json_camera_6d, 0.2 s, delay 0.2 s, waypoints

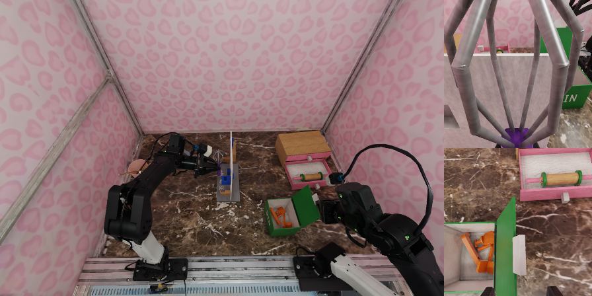R 345 188 645, -2 0 100, 100 -4 2, 40. L -18 74 767, 98 14 13, -2 76 -65, 17. Camera 873, -2 -64 -77
{"right": {"position": [0.345, 0.188, 0.645], "rotation": [-0.044, -0.999, 0.003, 0.999, -0.044, 0.015], "gripper": 0.040}, "left": {"position": [-0.018, 0.074, 0.767], "rotation": [0.195, -0.633, -0.749, -0.022, 0.761, -0.649], "gripper": 0.017}}

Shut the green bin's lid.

{"right": {"position": [0.329, 0.191, 0.689], "rotation": [-0.052, -0.999, 0.007, 0.998, -0.051, 0.022], "gripper": 0.026}, "left": {"position": [-0.018, 0.074, 0.767], "rotation": [0.203, -0.634, -0.746, -0.024, 0.758, -0.652], "gripper": 0.004}}
